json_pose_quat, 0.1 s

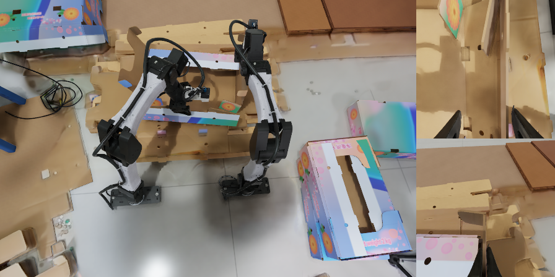R 502 -256 288, 84 -12 -52, -13 -99 2, 3. L 292 -16 220, -7 -38 -92, -99 15 1, 56. Camera -151 -29 1017, 36 -6 -93, -8 -100 3
{"right": {"position": [0.502, -0.256, 0.288], "rotation": [0.040, 0.871, -0.054, 0.487], "gripper": 0.003}, "left": {"position": [0.292, -0.016, 0.220], "rotation": [0.152, 0.638, -0.744, 0.126], "gripper": 0.056}}

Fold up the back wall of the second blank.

{"right": {"position": [0.502, -0.254, 0.286], "rotation": [0.032, 0.872, -0.058, 0.485], "gripper": 0.000}, "left": {"position": [0.306, -0.013, 0.210], "rotation": [0.129, 0.644, -0.743, 0.127], "gripper": 0.057}}
